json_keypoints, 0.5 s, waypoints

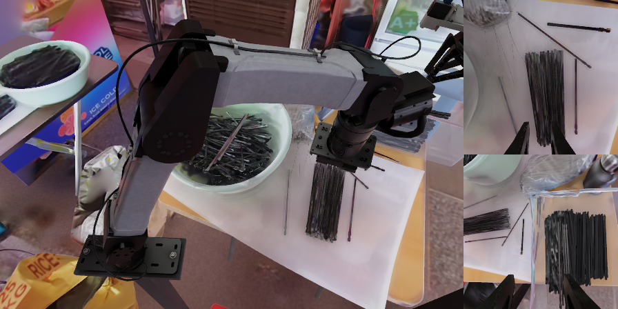R 333 -214 221, 8 54 -84, 90 -40 -18, 50. L 168 -7 118, 26 -9 -96, -35 -94 -1, 23. Camera -185 172 574, 63 5 -78, 5 -100 -3
{"right": {"points": [323.6, -278.8, 321.6, 301.3, -200.0, 227.2, 364.3, -228.1, 214.8]}, "left": {"points": [137.3, 4.1, 233.4, 161.0, -27.0, 117.9, 176.0, 13.7, 118.1]}}

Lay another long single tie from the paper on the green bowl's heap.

{"right": {"points": [323.6, -278.8, 321.6, 301.2, -199.9, 227.2, 364.4, -228.1, 214.8]}, "left": {"points": [119.0, -67.0, 163.8, 131.8, -97.4, 45.9, 146.0, -51.3, 45.4]}}
